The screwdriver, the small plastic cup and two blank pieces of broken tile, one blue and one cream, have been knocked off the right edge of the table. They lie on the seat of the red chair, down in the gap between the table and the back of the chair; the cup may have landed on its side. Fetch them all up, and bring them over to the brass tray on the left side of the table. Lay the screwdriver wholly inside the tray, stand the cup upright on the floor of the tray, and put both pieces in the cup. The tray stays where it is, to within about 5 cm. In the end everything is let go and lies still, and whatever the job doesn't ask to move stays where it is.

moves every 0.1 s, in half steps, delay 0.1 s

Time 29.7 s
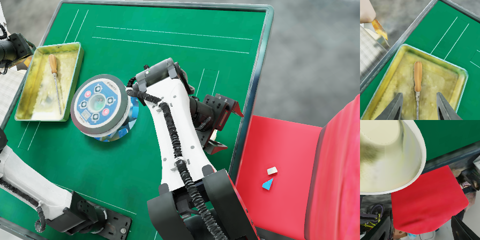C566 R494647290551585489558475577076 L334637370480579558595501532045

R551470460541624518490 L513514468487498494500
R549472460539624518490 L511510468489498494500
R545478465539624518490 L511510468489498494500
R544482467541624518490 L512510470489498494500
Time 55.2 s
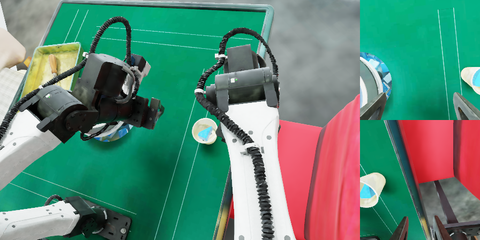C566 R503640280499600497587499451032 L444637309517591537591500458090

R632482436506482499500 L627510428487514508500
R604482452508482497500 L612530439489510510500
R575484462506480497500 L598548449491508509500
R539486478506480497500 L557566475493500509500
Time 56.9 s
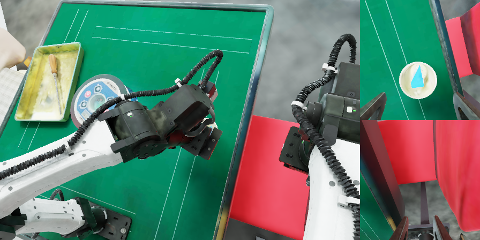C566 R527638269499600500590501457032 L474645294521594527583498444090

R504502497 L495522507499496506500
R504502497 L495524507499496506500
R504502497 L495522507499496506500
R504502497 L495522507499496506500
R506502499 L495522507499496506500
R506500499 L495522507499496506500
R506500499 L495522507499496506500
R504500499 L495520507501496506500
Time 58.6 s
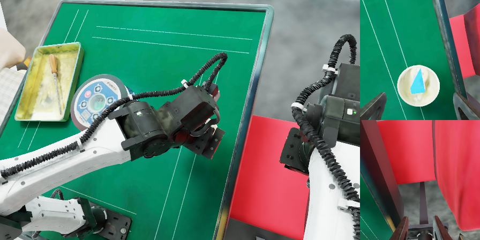C566 R527638268500600500591500458032 L474650295519595527583499444090

L509552519
L513544518
L510532515
L508522511
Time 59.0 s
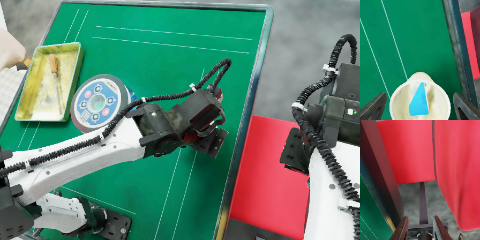C566 R527638268500600500591500458032 L475659296517595526584500445090

L503516508
L501514506
L499514504502500502495
L498512502500500502495
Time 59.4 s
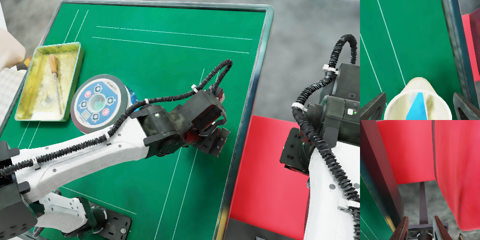C566 R527638268500600500591500458032 L476661297519594527584499446089

L496508501500500502490
L496508501500500502490
L496506501500500502490
L496506501500500502490
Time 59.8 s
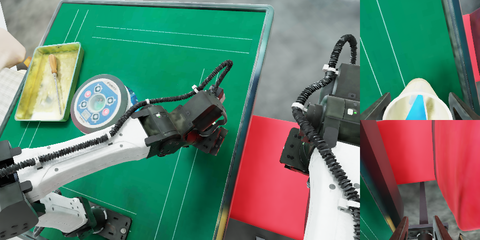C566 R527638268500600500591500458032 L476661297519594527584499446076

L496506501500500502490
L496506501500502502490
L496506501500502502490
L498506500500502502490
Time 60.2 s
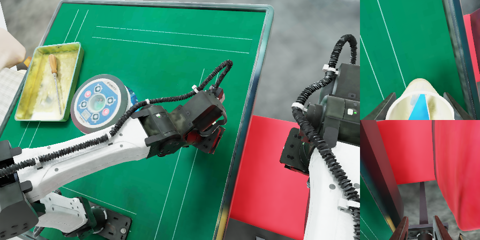C566 R527638268500600500591500458032 L476661298518594527584499446063

L498506500500500502490
L498506500500500502495
L498506500500502502495
L498480500500502502495
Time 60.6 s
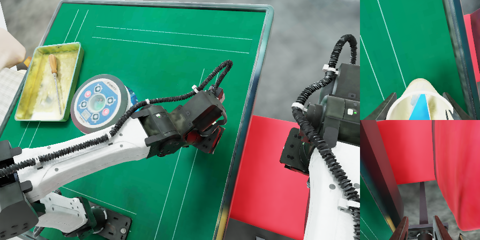C566 R527638268500600500591500458032 L476661298518594527584499446062

L496454501500502502505
L477406508500498502500
L457360512500494500500
L423332524502490498500
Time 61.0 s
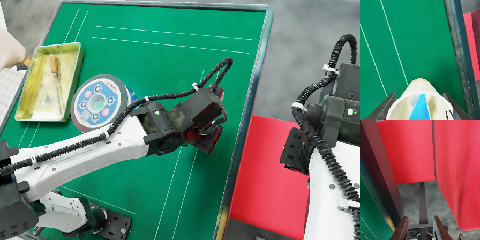C566 R527638268500600500591500458032 L475658298516595527585500447062

L393324526504488497500
L358362523500490500500
L337402520497492505500
L327444518493494505500
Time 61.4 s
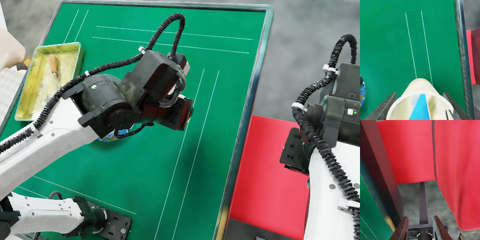C566 R527638268500600500591500458032 L459635307517593533590499457062

L328470516493498505500
L334488511490502503500
L342490514492504501500
L349488517496506499500
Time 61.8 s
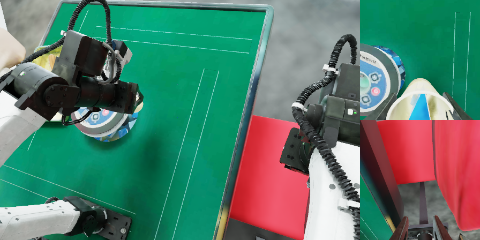C566 R527638268500600500591500458032 L429631316509594533595502470062

L355486518497508496500
L361484519499510496500
L364484520499510494500
L367484528499510494500
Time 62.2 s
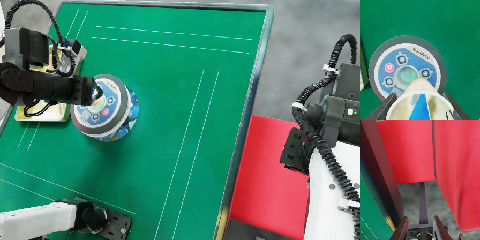C566 R527638268500600500591500458032 L400631322505595532598502479062

L368482540501510494500
L369480546503510493500
L371478546505510493500
L371480546505508493500
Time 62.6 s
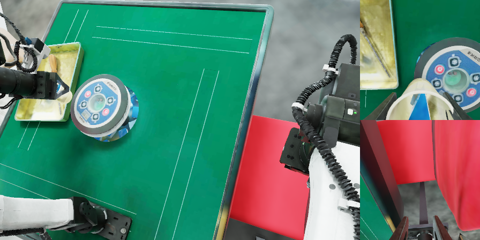C566 R527638268500600500591500458032 L372632329502595531599502486062

L371484544503506493500
L375502543503504491500
L377520541503502491500
L394556536503502491500
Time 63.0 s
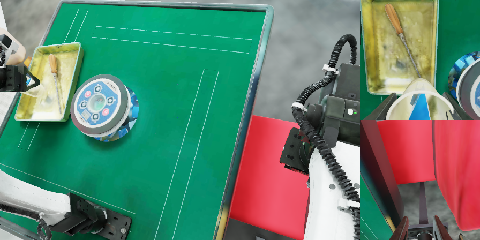C566 R527638268500600500591500458032 L345633338499595532600504492062

L408582534503500491500
L436592532505502491500
L449586540512504496500
L471558539516506500500
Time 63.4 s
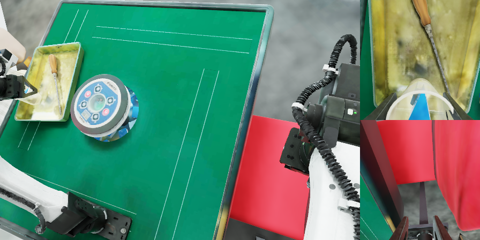C566 R527638268500600500591500458032 L328652339501597526600499498062

L491542534516508500500
L504526526514508498500
L507518521512508496500
L509512519512508496500
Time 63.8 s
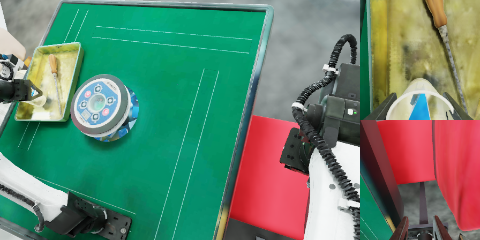C566 R527638268500600500591500458032 L325658341499596529600501499062

L511510517509508495500
L512506514509508495500
L512502514507508495500
L512500512507508493500
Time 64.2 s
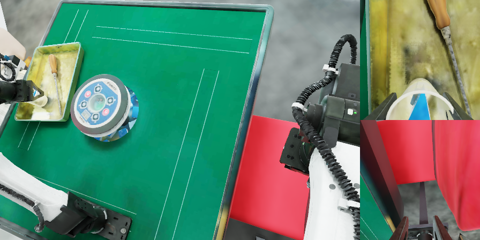C566 R527638268500600500591500458032 L325660342498595530600502499062

L512498512507508493500
L514498512507508493500
L512498512507508493500
L512498512507508493500
L512498512507508493500
L512498512507508493500
L512498512507508493500
L510496511505506495500
